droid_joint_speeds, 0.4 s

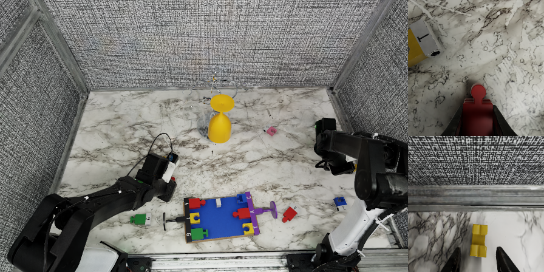R joints -9 107 59 -33 45 78, 313 -476 41, -1 -73 -69, -100 1 0, 39. L joints -26 81 30 -9 1 2, 267 168 17, 43 -23 -87, -49 -87 -1, 30. Camera -92 49 844, 57 -1 -82, -2 -100 0

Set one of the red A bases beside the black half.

[0.00, 0.00, 0.00, 0.00, 0.00, 0.00, 0.57, 0.01, 0.00, 0.00, 0.01, 0.00, 0.01, 1.00]
